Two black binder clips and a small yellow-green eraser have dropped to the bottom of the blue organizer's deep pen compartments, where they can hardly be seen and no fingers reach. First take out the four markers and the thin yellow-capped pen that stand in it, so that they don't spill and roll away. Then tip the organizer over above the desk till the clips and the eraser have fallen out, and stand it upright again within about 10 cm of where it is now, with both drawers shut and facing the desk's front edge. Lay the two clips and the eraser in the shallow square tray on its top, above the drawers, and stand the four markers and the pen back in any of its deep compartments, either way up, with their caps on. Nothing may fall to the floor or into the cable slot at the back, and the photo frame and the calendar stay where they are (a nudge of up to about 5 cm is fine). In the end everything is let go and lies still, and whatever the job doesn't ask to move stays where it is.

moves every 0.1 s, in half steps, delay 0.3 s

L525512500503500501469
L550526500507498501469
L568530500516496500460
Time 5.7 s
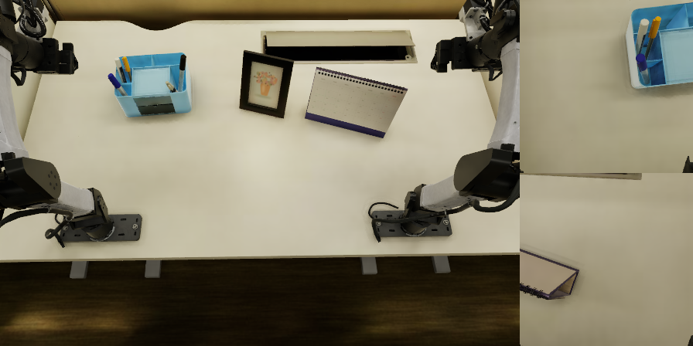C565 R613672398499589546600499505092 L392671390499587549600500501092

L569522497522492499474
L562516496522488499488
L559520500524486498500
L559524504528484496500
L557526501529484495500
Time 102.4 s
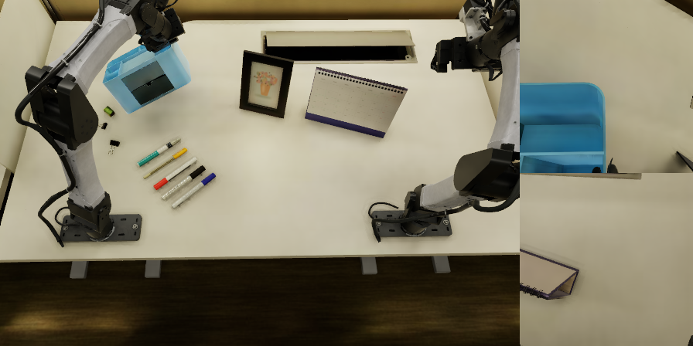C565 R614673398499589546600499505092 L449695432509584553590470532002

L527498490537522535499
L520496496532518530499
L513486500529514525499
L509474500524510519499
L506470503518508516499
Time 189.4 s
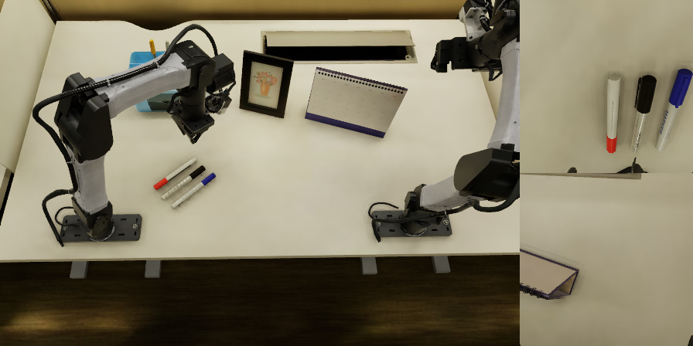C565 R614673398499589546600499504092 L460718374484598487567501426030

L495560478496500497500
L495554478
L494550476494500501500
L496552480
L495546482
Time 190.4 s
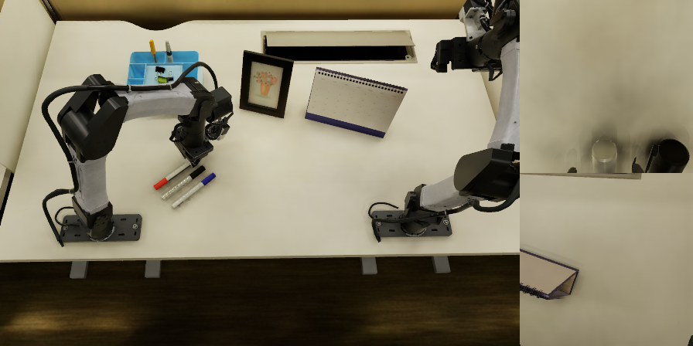C565 R614673398499589546600499504092 L458741369484597484567499425030

L500514491
L500510491
L500508491496500500495
L500508491496500500495
L500508491496500502494
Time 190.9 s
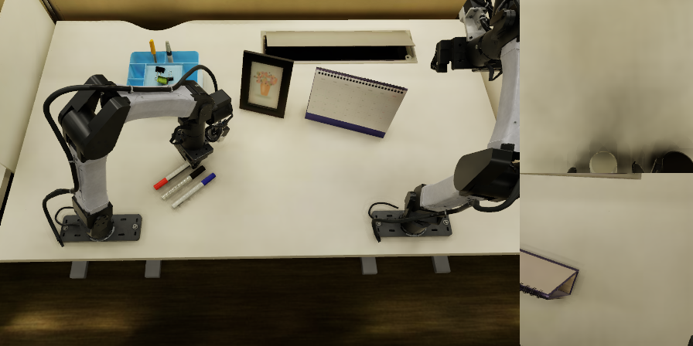C565 R614673398499589546600499504092 L457743368484597484566499425030

L499508494496500502494
L499508494498500501494
L497508495498500501494
L497508495499500503494
L496508497499500503494
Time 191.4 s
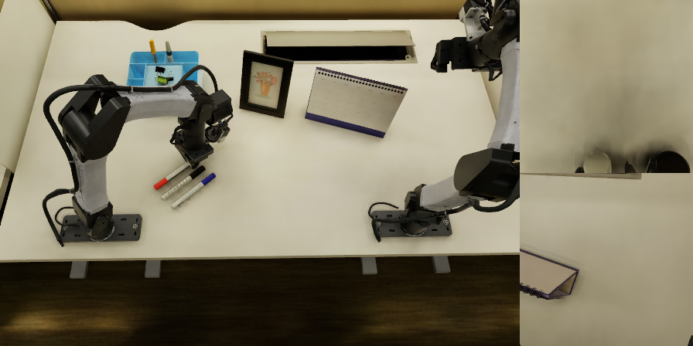C565 R614673398499589546600499504092 L458743368485597483567497426021

L495508498500500504495
L495508498500500504495
L493508499500500504495
L493508499500500504495
L499488503503500501507
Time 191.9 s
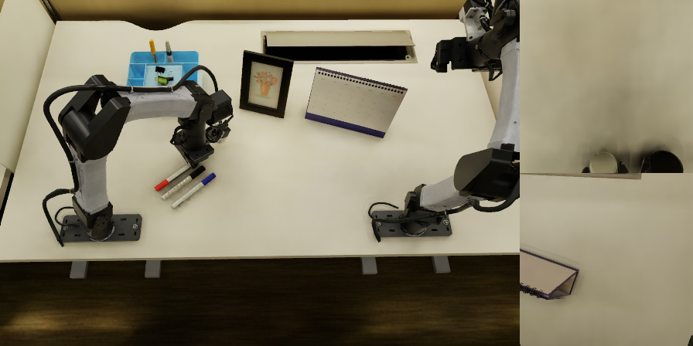C565 R614673398499589546600499504092 L458743367486597482567496426014

L505468509504500500500
L502436520510498497500
L502406533517496493500
L495382562533488485500
L480368586544482481500
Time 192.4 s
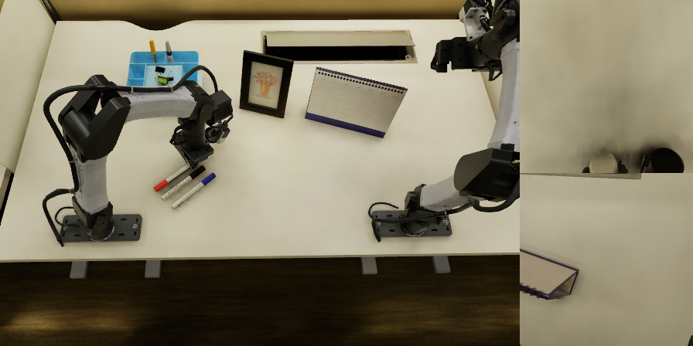C565 R614673398499589546600499504092 L458742367484597481567496426014

L466368600550476480500
L459372602551474481500
L456376599550474482500
L455376597550474482500
L452376596551474481500
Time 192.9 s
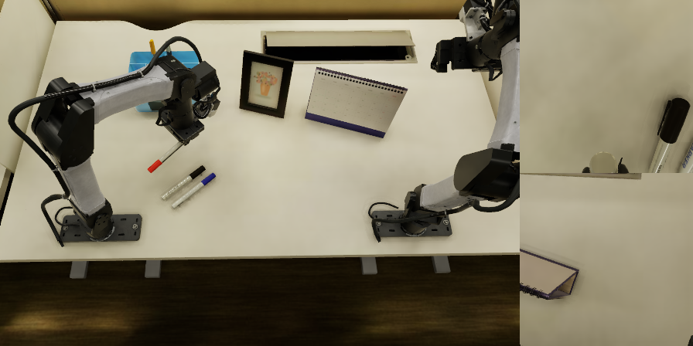C565 R614673398499589546600499504092 L454724377493600498573504432014

L451376595551474481500
L453382598553474480500
L452388596554476482500
L452402587550476484500
L451412581547478486500
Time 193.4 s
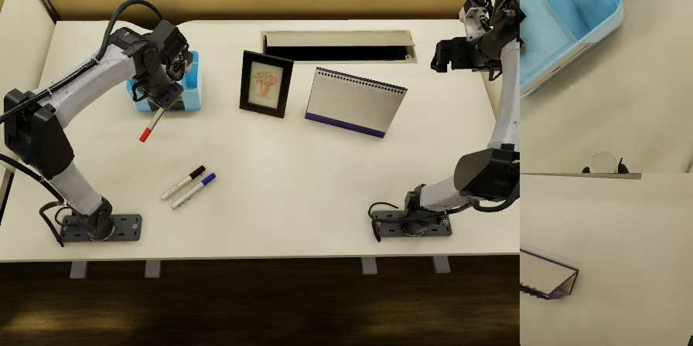C565 R614673398499589546600499504092 L445706395502597525585511448014

L460426560537482489500
L457436560537482489500
L456440565540480485500
L458452548531482490500
L455466543527480492500
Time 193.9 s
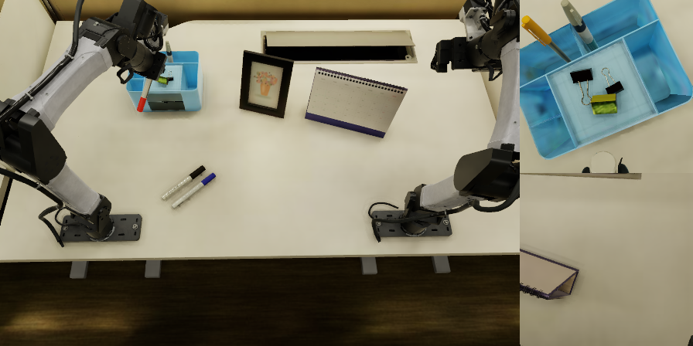C565 R614673398499589546600499504092 L438695412506586550593514465014

L456468553535478488500
L458472541528480489500
L453476539526478488500
L453470553533478485500
L458472541527480487500
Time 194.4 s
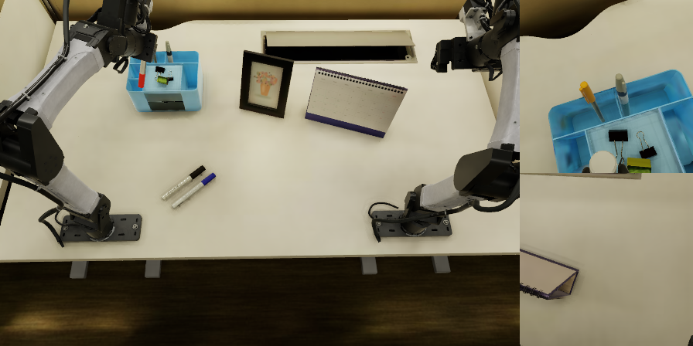C565 R614673398499589546600499504092 L432690425507572569597512478014

L460484535522480490500
L465486537522482490500
L462486539521480489500
L464500531513482491500
L471506527510486493500
